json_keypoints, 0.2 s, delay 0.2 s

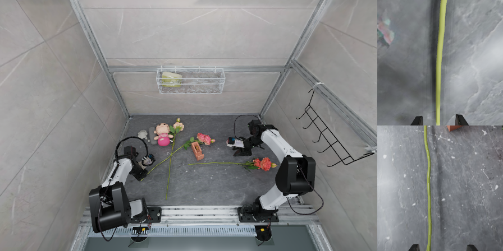R 300 -218 141, 3 50 -87, 100 -7 0, 40. L 202 335 46, 12 -11 -99, -64 -77 1, 30. Camera -126 62 889, 65 0 -76, 0 -100 0
{"right": {"points": [296.5, -278.0, 244.7, 270.6, -216.3, 140.7, 330.3, -220.3, 140.7]}, "left": {"points": [188.1, 348.0, 164.2, 186.0, 315.5, 46.1, 217.8, 353.6, 45.5]}}

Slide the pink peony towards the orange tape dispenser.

{"right": {"points": [296.5, -278.2, 244.6, 270.5, -216.4, 140.7, 330.5, -220.4, 140.6]}, "left": {"points": [192.2, 343.9, 152.0, 191.8, 312.3, 33.7, 222.5, 349.9, 33.5]}}
